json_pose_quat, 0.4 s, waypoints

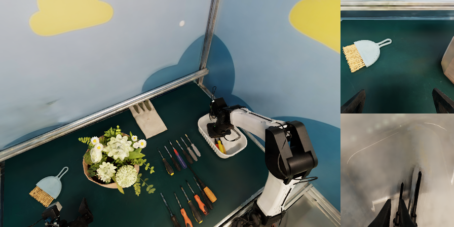R 375 -394 22, 12 -5 -99, -39 -92 0, 14. L 381 295 74, 90 -6 -43, -5 -100 3, 92. Camera 155 2 762, 50 -29 -82, -50 -87 1
{"right": {"position": [0.375, -0.394, 0.022], "rotation": [0.012, 0.978, -0.197, 0.066], "gripper": 0.014}, "left": {"position": [0.381, 0.295, 0.074], "rotation": [0.025, 0.846, -0.015, 0.533], "gripper": 0.092}}

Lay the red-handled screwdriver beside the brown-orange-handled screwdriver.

{"right": {"position": [0.375, -0.400, 0.030], "rotation": [0.014, 0.977, -0.202, 0.065], "gripper": 0.013}}
